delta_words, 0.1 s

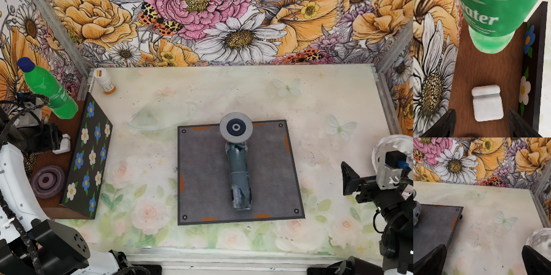R 358 687 259, -13 34 93, 99 1 14, 93. L -463 677 349, -8 85 51, 99 3 12, 59. Camera 910, -4 89 45, 100 5 0

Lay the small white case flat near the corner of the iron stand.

R right 0 tipaway 0 open 1 L right 4 down 22 near 2 tipnear 3 cw 1 tipright 2 open 1
